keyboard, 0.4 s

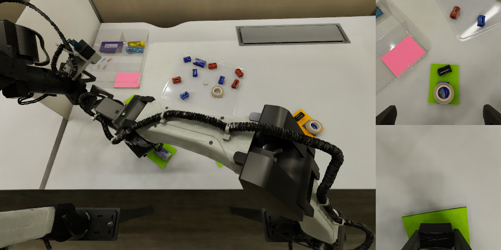R -139 511 173, -14 98 15, 71 -1 70, 34. L -271 392 308, 46 77 45, 70 0 -71, 93. Camera 541, -2 91 42, 100 3 0

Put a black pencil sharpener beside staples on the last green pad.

R> f2 x11
